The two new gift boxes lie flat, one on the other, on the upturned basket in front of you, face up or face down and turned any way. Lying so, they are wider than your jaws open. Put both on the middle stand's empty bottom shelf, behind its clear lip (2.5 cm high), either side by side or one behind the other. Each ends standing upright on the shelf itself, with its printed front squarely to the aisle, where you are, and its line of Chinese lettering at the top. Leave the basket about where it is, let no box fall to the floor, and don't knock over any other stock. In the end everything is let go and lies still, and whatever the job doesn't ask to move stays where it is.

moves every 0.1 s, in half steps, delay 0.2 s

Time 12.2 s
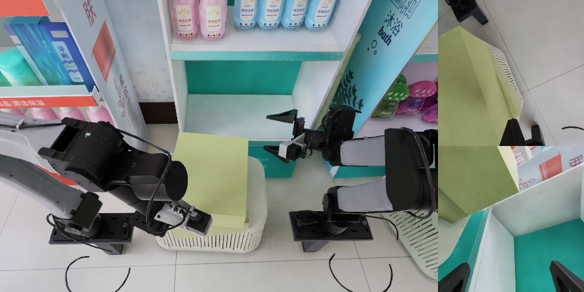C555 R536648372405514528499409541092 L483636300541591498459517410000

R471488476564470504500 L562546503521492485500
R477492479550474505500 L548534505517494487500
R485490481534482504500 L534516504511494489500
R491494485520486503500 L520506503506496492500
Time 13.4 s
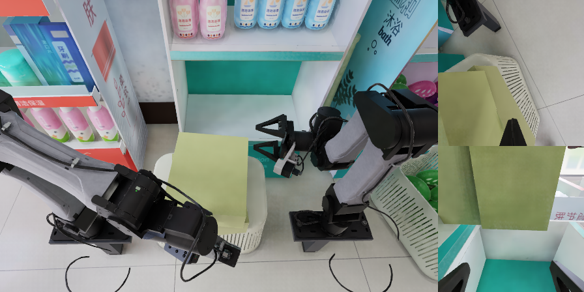C555 R529648368401504510496400498092 L496648297547587514462535414000

hold
hold
hold
R500496502
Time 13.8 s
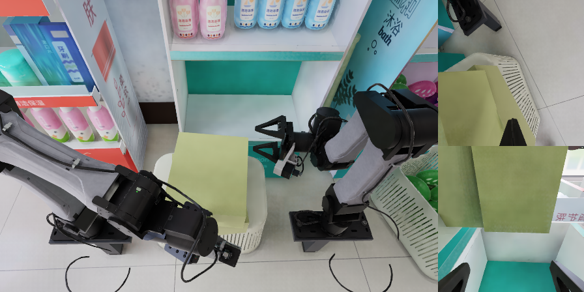C555 R528649368401504509495400499092 L497648297547587515463535414000

hold
hold
hold
hold
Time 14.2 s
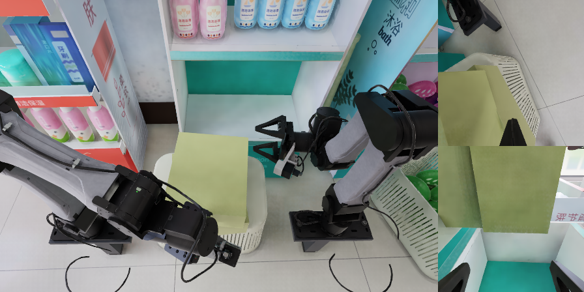C555 R528649368401505509495400499092 L497648297547587515463535414000

R507510512498506498500 L505502518
R515522525496512498500 L510502537
R520536535496520496500 L509502553
R526546545494526494500 L509500559
R527548550497528490500 L507496554498508500500
R529548552499530488500 L505494562500508500500
R526556545495530488500 L506494578504506498500
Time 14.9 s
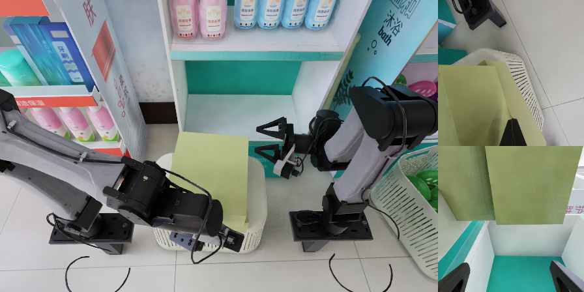C555 R531654371401507515494400505092 L498649303546588514464533413000

R524566541487528487500 L503496586508504498500
R522566535487528487500 L499498582508504500500
R524564531487528485500 L496496570506508500500
R521556527489524487500 L497496556504508500500
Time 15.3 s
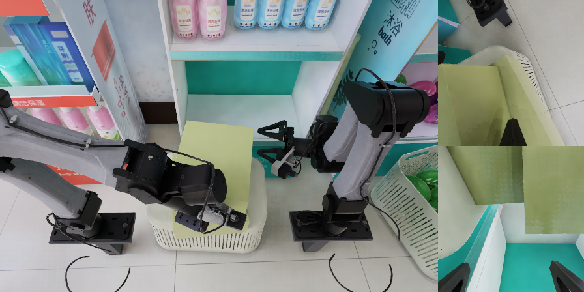C555 R534662375404513525490401513092 L500649313547587514465533412000

R521550523491522487500 L497494546504508500500
R515534519494516492500 L498494530502508498500
R513520515498512494500 L499494522502508498500
R511512513502510496500 L499492512502506498500
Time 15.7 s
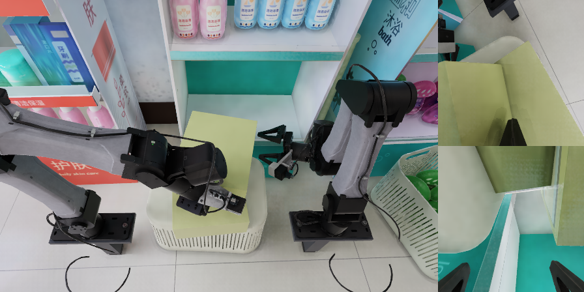C555 R536670377408521532486404522092 L499649321546588514464533413000

R509508511502508496500 L500490506
R509508511502506496500 L499470490
R510508509500506498500 L497450476
R508508506 L481412477497494486514
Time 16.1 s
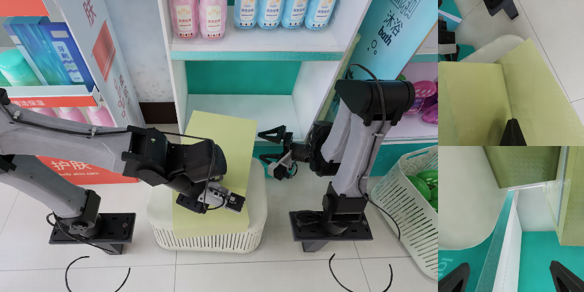C555 R536671378408522533485404522092 L499649322546588513463533413000

R504506504 L465378480487484473510
L443380513480470465529
L432398536476460463521
L429434552474454471535
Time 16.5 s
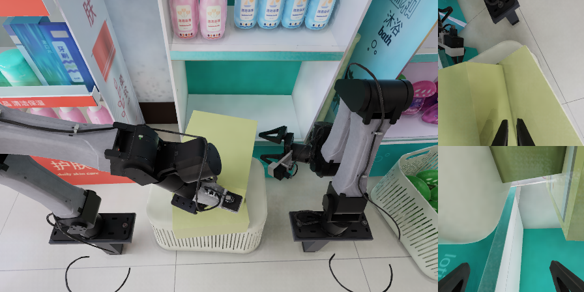C555 R537672379409523535485404522092 L497641319551585513467534412015

L427470556473454478523
L427488552473454480535
L429488552473454478524
L421480560474444471527
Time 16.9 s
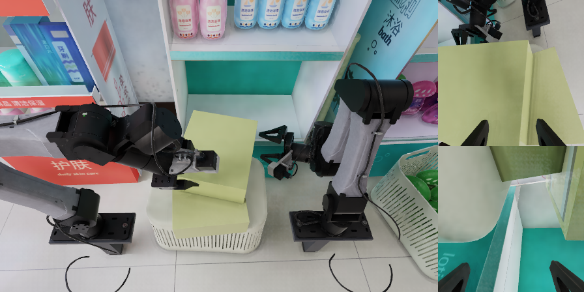C555 R537672379409522535485404522092 L487630328561576521496530405059

L414478567474436465515
L410478563476434463508
L415478557478436461500
L428480538484448463500
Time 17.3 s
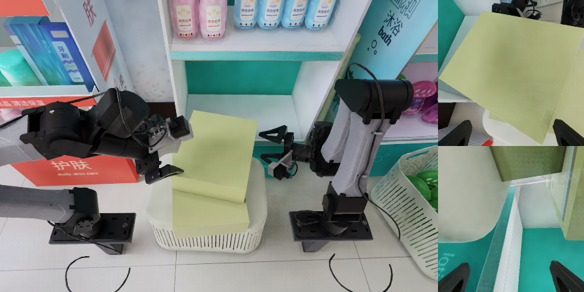C555 R537672379409522536485404522092 L473629341562569539538518409091

L436482527488456465500
L455484512494470472500
L468484506495478476500
L486486497497490484500
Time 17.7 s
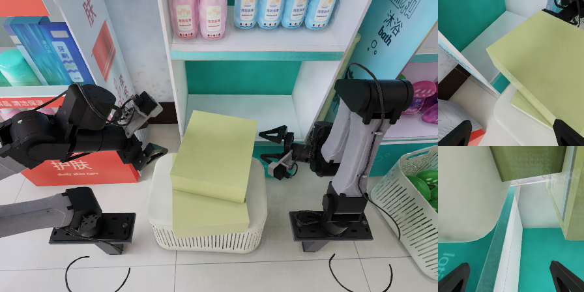C555 R537672379409522536485404522092 L463627347559562552562507422091

L494490496497496488500
L500490494498502492500
L500490494500502492500
L500490492500504492500
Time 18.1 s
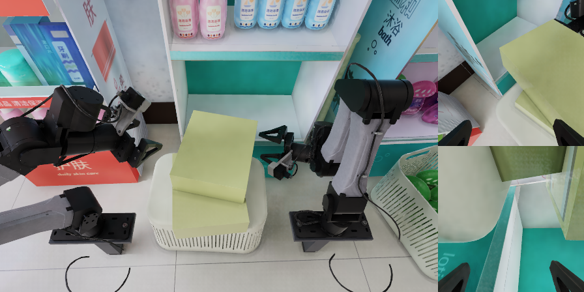C555 R537672379409522535485404522092 L460627348558559557569502427091

L500490492500504492500
L500488494500502494500
L502492496
L502494496
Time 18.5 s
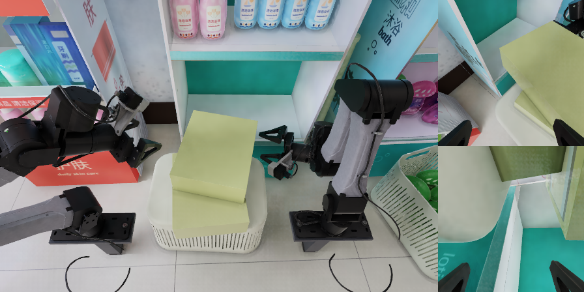C555 R537672379409522536485404522092 L459626348559557556568501427091

L502494498
L502494498
L500494500
L500494500
L500494500
L500496500
L500494500
L500496500
L500494500
L500496500
R498478492504496504500 L500496500
R495456484508492508500
R492420467515482515500
R489392451519474521500
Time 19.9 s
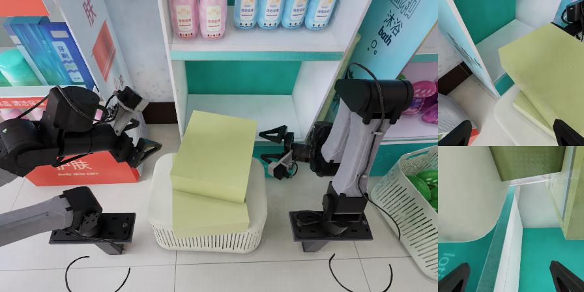C555 R537671379409522536485403522092 L460626347560557556568500427091

R487390439519466521500
R484404433515464519500
R486440435507474512500
R489466439502488508500
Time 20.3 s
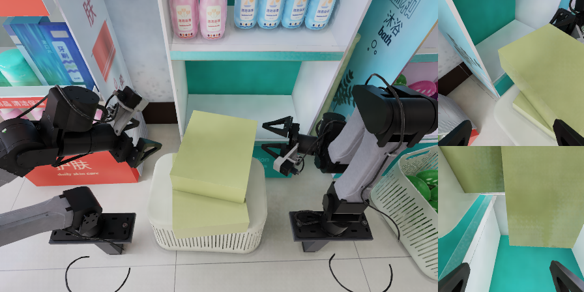C555 R536652375404508527493400502092 L460626347560557556568500427091

R490488455496494504500
R489490473
R483488489
R478492493
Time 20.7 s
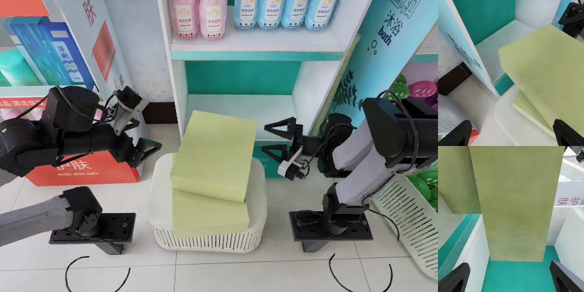C555 R535649369403505523496400503092 L460626347560557556568500427091

R468494500
R462498508
R457498514504506498500
R459494522506510500500
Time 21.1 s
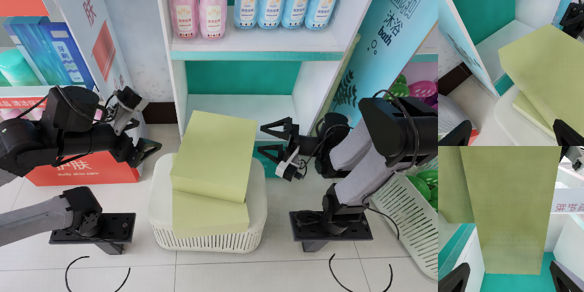C555 R530649367402504517496400504092 L460626347560557556568500427091

R465490526508510500500
R476486529510512501500
R481486525508512500500
R481488523508510500500
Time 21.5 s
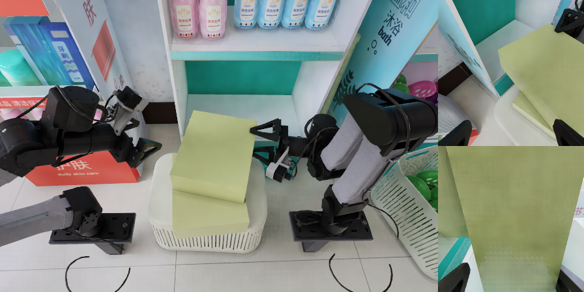C555 R524650367402505517495400504092 L460626347560557556568500427091

R479488521508508500500
R479488523508508500500
R485488519508508502500
R489486517506506502477
